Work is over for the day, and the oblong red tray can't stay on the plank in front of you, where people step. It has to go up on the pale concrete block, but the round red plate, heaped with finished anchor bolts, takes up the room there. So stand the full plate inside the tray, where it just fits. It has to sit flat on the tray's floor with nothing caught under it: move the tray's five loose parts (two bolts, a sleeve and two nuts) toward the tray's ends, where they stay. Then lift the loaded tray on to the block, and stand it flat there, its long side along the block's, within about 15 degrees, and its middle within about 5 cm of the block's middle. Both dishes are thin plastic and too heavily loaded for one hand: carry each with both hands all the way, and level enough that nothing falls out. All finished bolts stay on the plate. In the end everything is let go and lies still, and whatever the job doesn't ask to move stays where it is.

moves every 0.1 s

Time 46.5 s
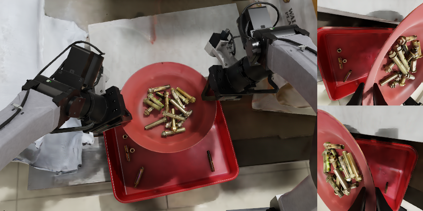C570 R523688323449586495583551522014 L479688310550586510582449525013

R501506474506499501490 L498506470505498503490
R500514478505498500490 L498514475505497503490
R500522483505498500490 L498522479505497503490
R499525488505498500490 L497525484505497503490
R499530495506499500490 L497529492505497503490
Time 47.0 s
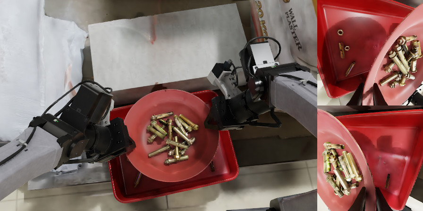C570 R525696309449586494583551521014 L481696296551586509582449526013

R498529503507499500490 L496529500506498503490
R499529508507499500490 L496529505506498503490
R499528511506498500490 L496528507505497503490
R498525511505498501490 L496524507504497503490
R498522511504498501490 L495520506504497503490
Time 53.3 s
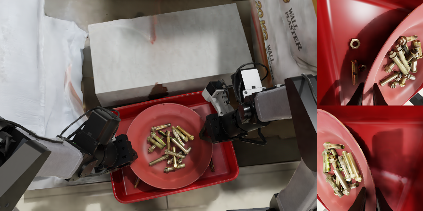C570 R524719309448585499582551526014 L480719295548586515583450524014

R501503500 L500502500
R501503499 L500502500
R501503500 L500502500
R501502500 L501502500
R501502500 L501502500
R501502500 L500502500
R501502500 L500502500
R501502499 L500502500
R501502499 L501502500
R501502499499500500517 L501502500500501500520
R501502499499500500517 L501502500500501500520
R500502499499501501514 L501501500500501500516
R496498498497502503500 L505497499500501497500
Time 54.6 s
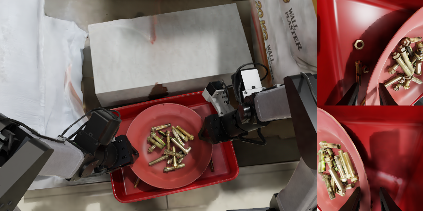C570 R525720309450587499583548529029 L479721295545588515584452525031

R496498498497502503500 L505497499500501497500
R496498498497502503500 L505497499500501497500
R501488499498502502500 L501489499500501497500
R506479500498503501500 L497481498499501497500
R510472502502504493500 L494474498501502504500
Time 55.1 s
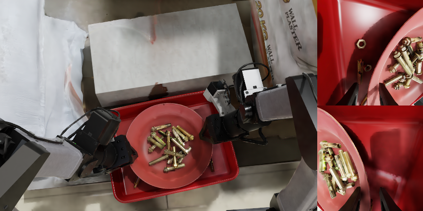C570 R526719309451587500584547527029 L477719295543589516585455526032

R513466503506505486500 L492470498502502510500
R515465505509505480508 L494470499504504514506
R516470500508506478508 L496470502504504516505
R522484495505508476506 L494473504505504516506
R526493494505509477500 L491476505505503516500
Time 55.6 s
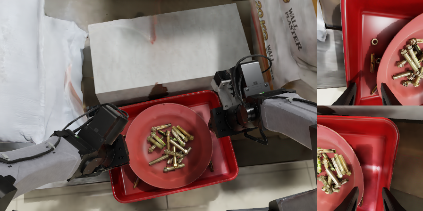C570 R533709313474595515594521527037 L471713294519597517594477524039

R521497493503507483500 L493481505504503511500
R516502494503506486500 L495486505504503509500
R509503498504504490500 L504487510506504505500
R505504499505503492500 L510488513507505503500
R502503501505503494500 L514489514506504499500
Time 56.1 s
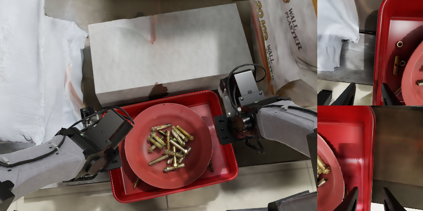C570 R540712310493598518597502523038 L461712292496598518597499524040

R499500504505502497500 L516492513505504498500
R497498505504502500500 L518495511504504496500
R496497504503502501500 L521497511504504496500
R495498503502501502500 L522498512504504495500
R495498502 L524497512504503494500
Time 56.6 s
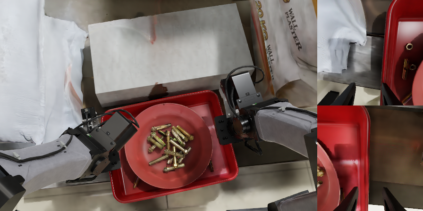C570 R540713311497598520598499522038 L459713292488597519597508522040

R494498502502501502500 L524497512504502492500
R495497502 L524497512504502491500
R495498501 L523497512503501490500
R497498501 L524497512503501490500
R498498501 L524497512503501490500
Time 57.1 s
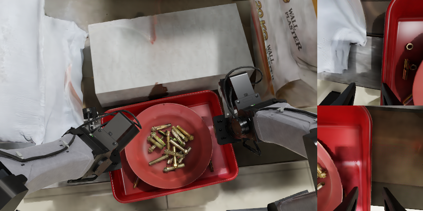C570 R539713311496598521598500521038 L459713292486597519597510521040

R498498501 L524497512503501490500
R499498501 L523497512504501489500
R499498501 L524497512504501489500
R499498501 L523497512504501489500
R499498501 L523497511503501490500
R499498501 L523497511503501490500
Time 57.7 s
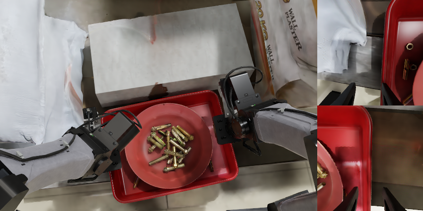C570 R539713311496598521598500521038 L459713292486597519597510521040

L523497511503501490500
L524497512504501489500
L524497512504501489500
L524494512504501489500
L523490511503501490500
L523488512504501489500
L523487512504501489500
L524487512504501489500
L524487512504501489500
L524487512504501489500
L524487512503501489500
L525487511503501489500
L523488510503501489500
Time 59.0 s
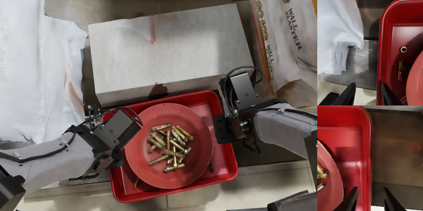C570 R539712311496597522598500521038 L461711295488597522597507521040

L518493505501501491500
L513498501500501493500
L510500501499501495500
L507500502500501497500
L505499502
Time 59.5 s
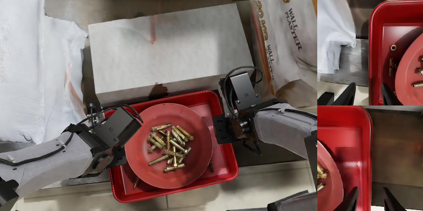C570 R539712311496597522598500521038 L464710295494598521598502521040

L503500502
L501500502
hold
hold
hold
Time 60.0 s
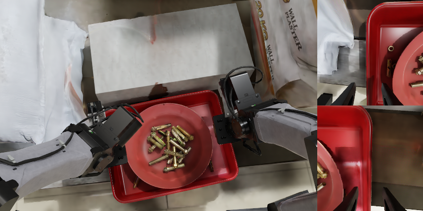C570 R539712311496597522598500521038 L464710295495597522598501521040

hold
R498503501 L502505500
R496506500 L504509501
R496511499 L505514501
R495515499 L503519501
R497519499 L501520501
R498520498 L500519500
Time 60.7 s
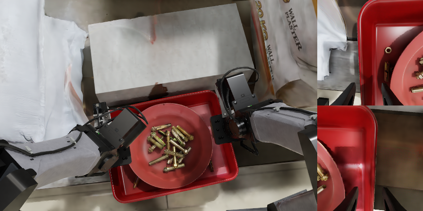C570 R538714312495597522598500522038 L467714297495597522598500519040

R499517497 L498516499
R500516495 L495515497
R500516493 L492516494
R501517491 L490518493498498502500
R501516491 L490516493498498502500
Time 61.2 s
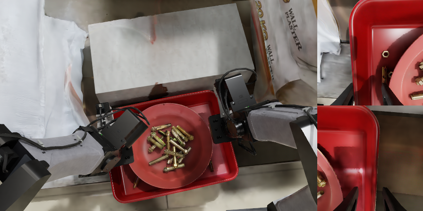C570 R537717313495597523598500522038 L468717298497597524598499519040

R502516491 L489516493498498502500
R502516491 L488516492498498502500
R502515490 L488515492498498503500
R502514490 L489512492498498503500
R502512491 L489510493498498503500
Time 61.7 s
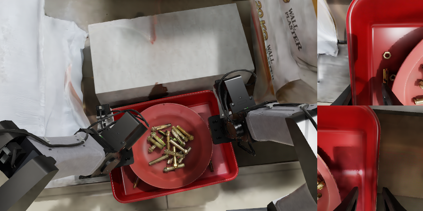C570 R537718313494597524598500522038 L468719298497597525598498519040

R502512491 L488509492497498503500
R502511490 L488509492497498503500
R502511490 L488509492497498503500
R502509491 L490508492498499503500
R501505495 L493505495
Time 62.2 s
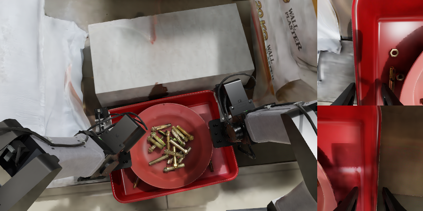C570 R538720311495598521598500521038 L466721296495597522598500519040

R500502499 L496502498
hold
hold
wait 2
R500501499 L498499501
R499501500 L497499502
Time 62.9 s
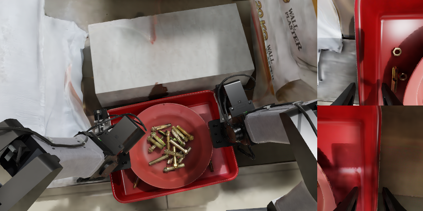C570 R538721311495597522598500521038 L466722295495597522598501519040

R499501501500499500494 L497499502500499501494
R499500501500499500494 L497499502500499501494
R500499502501499500489 L498499502500500501489
R500499502501499500489 L498499502500500501489
R500499502501499500489 L498499502500500500489
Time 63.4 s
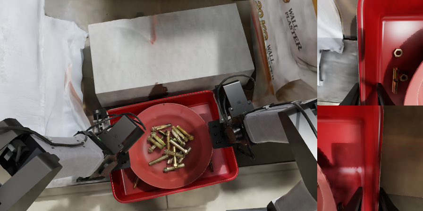C570 R538721311495598522598500521023 L465722296495597522598501520024

R500499502500499500489 L499499501500500500489
R500499501500500500489 L500499501500500500489
R500499501500500500491 L499499501500500501490
R500499501500500500493 L498499500500500501491
R500499501500500500495 L499499500500501501494
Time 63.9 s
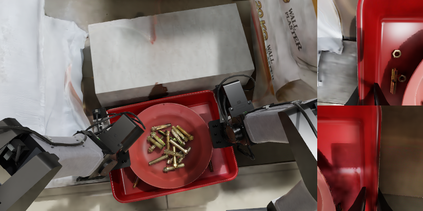C570 R538721311495597522598500520014 L465722296496597523598499521017

R500499501500499500495 L498499500500501501494
R500492498500500500504 L499492499500502501504
R501485494 L499485498500503501500
R501472491500503500500 L499472499500504501500
R501461489501504500500 L499461500500506501500
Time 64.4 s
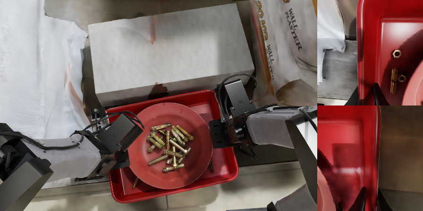C570 R538717310494597522598501519013 L465718296496597523598499520017

R502450490501504499500 L499449501500506502500
R502445491499503498500 L500443501499505502500
R502438497 L500437502499504502500
R501433501 L500433504499503501500
R502439516 L501439517
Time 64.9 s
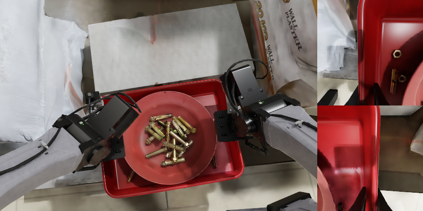C570 R538700309494597522599502515013 L465700297496597523599500517017

R503446529 L502446530
R503462539 L503464540500503501500
R503477543 L503480543
R503488537 L505490538499503500500
R503490539 L506493539500503500500
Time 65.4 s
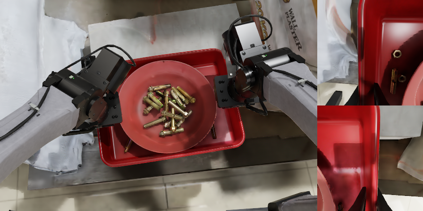C570 R537688323494598521599503515013 L464688312496598521599500517017

R503488543502499498500 L506491543501503500500
R503487544503499498500 L506490544503503500500
R502487546504499498500 L505490545503503500500
R502487547504498498500 L505490545503502500500
R502487545503499498500 L506491544503503500500
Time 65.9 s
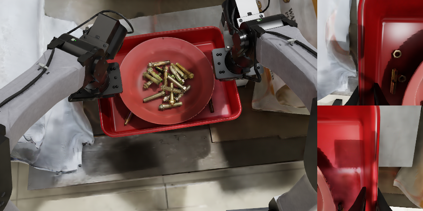C570 R536689341494598520599503515013 L463688330496598520599501517017

R503487546503498497500 L506491545503502499500
R502486546503499497500 L506491545502503499500
R503487543503499497500 L506491542502503500500
R503488543502499497500 L506491544502503500500
R503488543502498497500 L506491543
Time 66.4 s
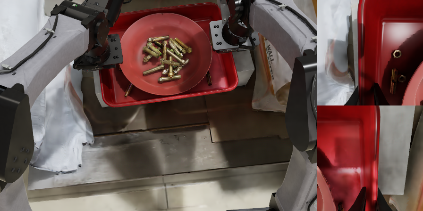C570 R536689356494598520599503514013 L463688345496598521599501517017

R502488541502498497500 L506492540
R502493537502498497500 L506497536502502500500
R503496530501498497500 L506500530
R503498526501498497500 L506502525
R503495518502499497500 L506500517
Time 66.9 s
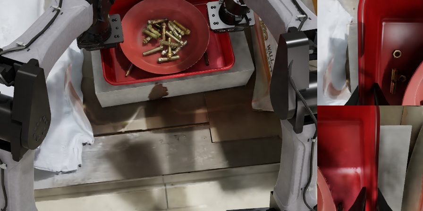C570 R535692371494598520599503515013 L462691359496598521599501517017

R503496511502499497500 L506500510502502499500
R502496507503499497500 L506501506502502499500
R502498507503499497500 L506503506503502500500
R502501506502499497500 L506505505502502500500
R503503506503499497500 L505508505502502500500
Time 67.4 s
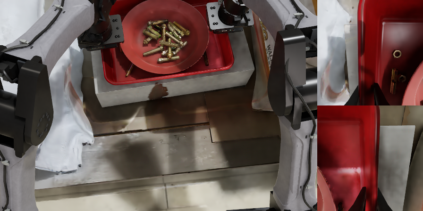C570 R535694371494598519599503515013 L462693360496598519599501517017

R503504506503499497500 L505509505503502500500
R503504507504499497500 L505509506503502500500
R503503507504499497500 L505508506503502500500
R502501508504499497500 L505506506503502500500
R503501507504499497500 L505505506503502500500
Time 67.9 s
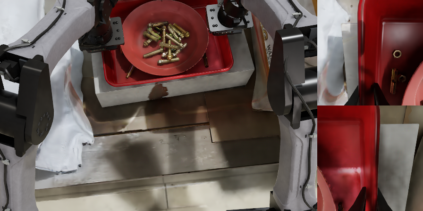C570 R535696371494598519599503515013 L462695360496598520599500517017

R502501506503499497500 L505504505503502500500
R502501506503499497500 L505504505502502500500
R502501506503499497500 L505504504502502500500
R502501506503499497500 L505504504502502500500
R502501505503499497500 L504504504502502500500
R503500504502499497500 L503503504
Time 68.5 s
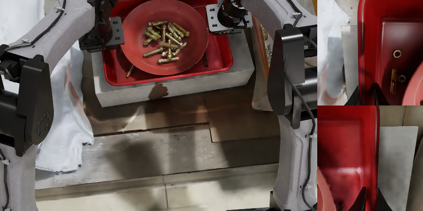C570 R535696372494598520599503515013 L462696361496598521599500517017

R502500503502499497500 L503503503
R502499502501499497500 L502502501
R502499501 L502502500
R502499501 L502502500
R502499501 L502502500
R502499501 L502502500
R502499501 L502502500
R502499501 L502502500
R502499501 L502502500
R502499501 L502502500
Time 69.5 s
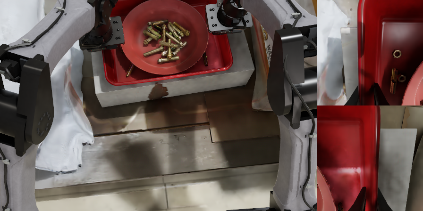C570 R535697373495598521599502515013 L462696362497598522599500517017

R502499501 L502502500
R502499501 L502502500
R502499501 L502502500
R502499501 L502502500
R502499501 L502502500
R502499500 L502502500
R502499501 L502502500
R502499500500499500525 L502502500500501501520
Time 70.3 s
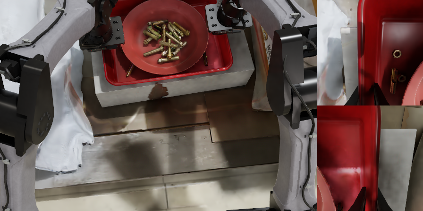C570 R536696373497598522599499517018 L462696362496598522599500516020

R502499500500499500525 L502502500500501501520
R499500499499502504516 L501501499500500500513
R493503496498505509500 L499495498
R491503496498505510500 L497493499500497498500
R490503496498504510500 L497493499500497498500
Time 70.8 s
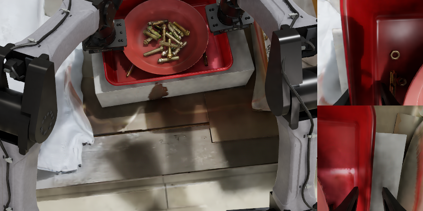C570 R538696374503597524598492519037 L464698362496597522599502512036

R491492495498504510500 L498482498500497498500
R492481495498502509500 L499471498500497498500
R493464493498501507500 L500455496
R493449492499500506500 L501439496
R494447487498500505500 L501436492
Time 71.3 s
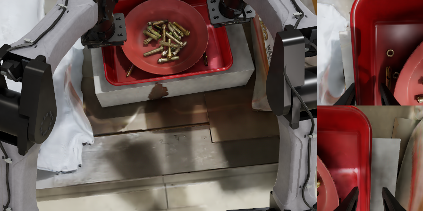C570 R537691376500597524599496517037 L464693362495598522599502513036

R495449482498500505500 L500440488
R495460482498500504500 L499457487
R495471484498500504500 L498472489
R494479487498499504500 L499482490
R494483489499499504500 L500483493
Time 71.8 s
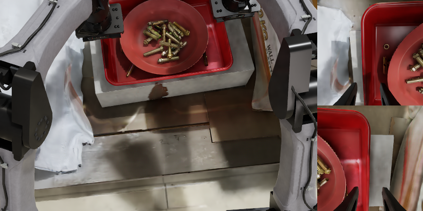C570 R537682373500598522599496516037 L463683361495598522599502514036

R494482492500499505500 L501482495
R493482493501499505500 L501482497
R494483494501499504500 L502485499
R496487496501500503500 L502491500
R497494498 L502499500
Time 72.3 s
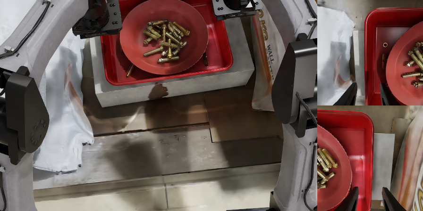C570 R536677371497597523599499517037 L463677360496597523599500516036

L502503499
R499503500 L502504499
R500503501 L501504500
R500503501 L501504500
R500503501 L501503500
R500503501 L501503500
R500503501 L501503500
R500503501 L501503500
R500503501 L500503500
R500503501 L500503500
R500503501 L500503500
R500503500 L500503499
R501503500 L500503499
R501503500 L500503499
R501503500 L500503499
R500503500 L500503499
R500503500 L500503499
R500503500 L500503499
R500503500 L500503500
R500503500 L499503500
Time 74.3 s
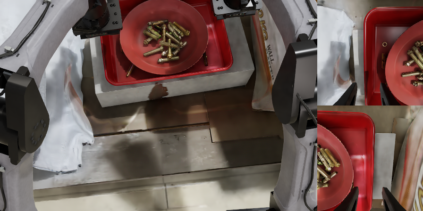C570 R536677371496597523599500516037 L463677360496597523599500516036

R500503500 L499503500
R500502500 L499503500
L499503500
L499503500
L499503500
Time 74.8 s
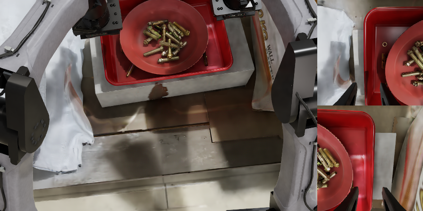C570 R536678371496597522599500516037 L463677360496597523599500516036

L499503499
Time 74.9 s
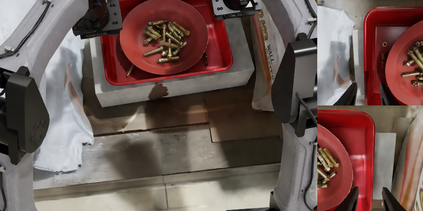C570 R536678371496597522599500516037 L463677360496597523599500516036

done
